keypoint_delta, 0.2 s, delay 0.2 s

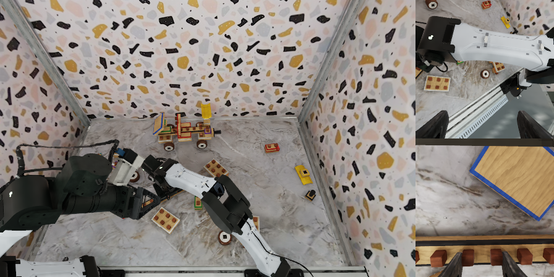R -186 874 437, -13 97 22, 86 0 50, 45. L -171 539 254, 61 71 35, 77 -44 -45, 77. Camera 907, -2 77 63, 100 3 0

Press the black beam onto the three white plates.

R499444487536499520456499477 L487474493522452506534472522
